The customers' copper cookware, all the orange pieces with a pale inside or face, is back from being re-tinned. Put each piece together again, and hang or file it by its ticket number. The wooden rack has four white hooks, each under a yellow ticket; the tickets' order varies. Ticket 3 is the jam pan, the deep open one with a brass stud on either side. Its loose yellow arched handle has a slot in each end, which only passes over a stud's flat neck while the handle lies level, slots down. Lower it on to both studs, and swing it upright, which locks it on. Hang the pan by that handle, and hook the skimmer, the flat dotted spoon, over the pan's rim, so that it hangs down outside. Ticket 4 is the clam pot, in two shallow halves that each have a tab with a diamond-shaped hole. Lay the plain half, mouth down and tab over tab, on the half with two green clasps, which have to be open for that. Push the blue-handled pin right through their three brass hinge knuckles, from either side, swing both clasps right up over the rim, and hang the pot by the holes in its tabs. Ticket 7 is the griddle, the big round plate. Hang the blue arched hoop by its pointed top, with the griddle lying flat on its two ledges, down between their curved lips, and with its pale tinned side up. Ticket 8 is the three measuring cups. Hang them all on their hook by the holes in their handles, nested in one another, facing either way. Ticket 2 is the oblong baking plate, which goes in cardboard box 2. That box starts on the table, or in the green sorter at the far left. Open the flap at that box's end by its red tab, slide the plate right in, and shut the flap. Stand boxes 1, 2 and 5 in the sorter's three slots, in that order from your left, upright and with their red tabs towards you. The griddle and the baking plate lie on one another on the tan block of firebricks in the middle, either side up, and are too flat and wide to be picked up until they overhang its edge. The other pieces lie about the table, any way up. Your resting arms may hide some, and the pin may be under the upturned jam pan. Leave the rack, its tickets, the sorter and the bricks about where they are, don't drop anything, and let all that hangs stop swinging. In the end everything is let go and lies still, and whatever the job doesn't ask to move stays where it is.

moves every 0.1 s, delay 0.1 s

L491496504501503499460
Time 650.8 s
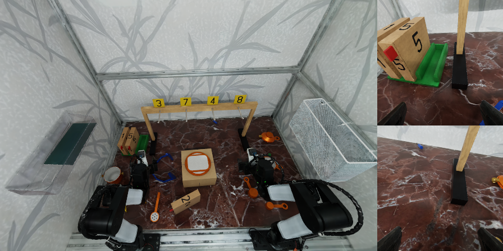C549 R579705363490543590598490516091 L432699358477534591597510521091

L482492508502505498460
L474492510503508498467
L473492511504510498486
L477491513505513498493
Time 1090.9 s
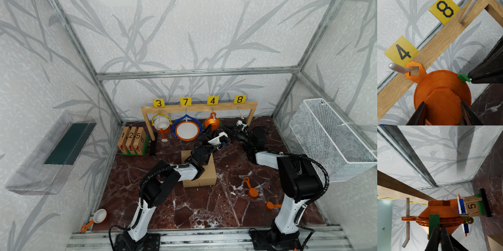C549 R541663390422495562483598487000 L528660384532477592569572494042

R497495498
R498495498
R498496498
R498496498
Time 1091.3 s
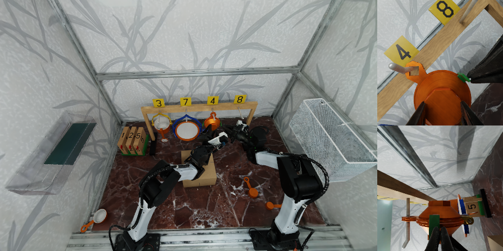C549 R541663390422495562483598487000 L528660384532477592569572494042

R498496498
R505494497
R511493496
R515492496501500500500
R518491494
R520492494
R520495494
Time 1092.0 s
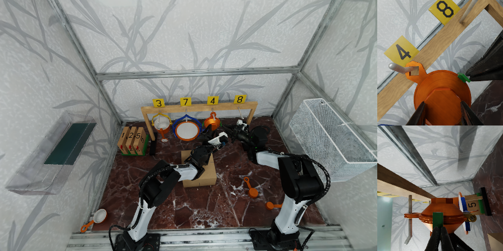C549 R541660388420493559484598489000 L528660384532477592569572494042

R522500495498503501500
R524504496497503501500
R524506496497504501500
R522505497497504501500
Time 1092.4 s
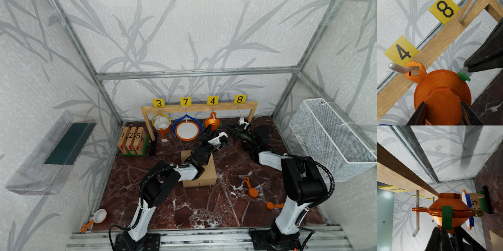C549 R543658387419492558484598491000 L528660384532477592569572494042

R519505497497504501500
R517504498497504501500
R517505499496504501500
R517506500496504501500
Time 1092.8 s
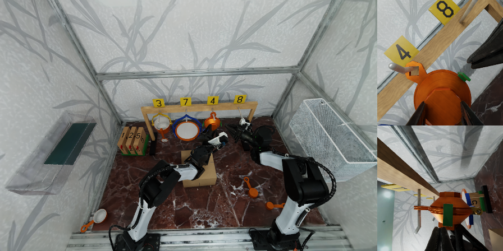C549 R544658386419492558484598491000 L528660384532477592569572494042

R517507500496504501500
R514506501496503501500
R508504500497502501500
R502502500
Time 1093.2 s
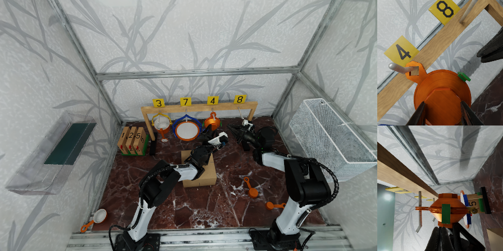C549 R548659386421493560483598489000 L528660384532477592569572494042

hold
hold
hold
L501498497
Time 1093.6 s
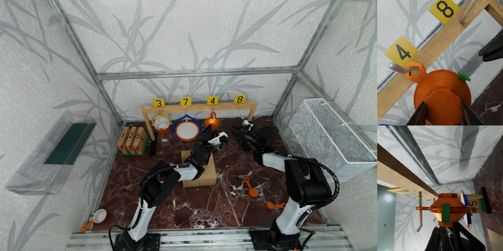C549 R548659386421493560483598489000 L528660384532477592569572494042

L502496494
L502497491501500500490
L501497488
L501496489502500500490
L501497489
L501497488502500501490
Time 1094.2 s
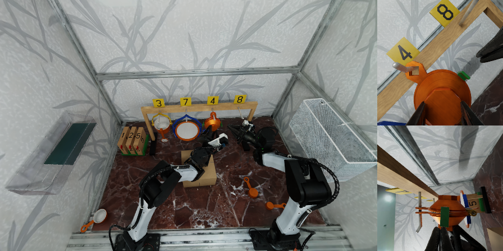C549 R548659386421494561483598488000 L529660382533475591570572495042

L501497488
L501499490
L501502492
L502502493
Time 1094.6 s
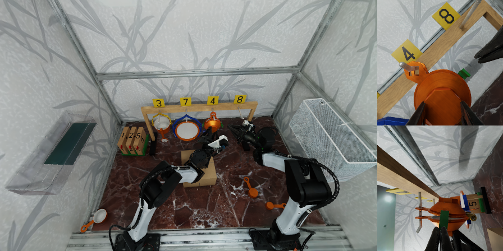C549 R548659386421494561483598488000 L528660380533472590571571496042

L502502495
L502503496
L502502496499499503490
L502502496499499503490
L502502496
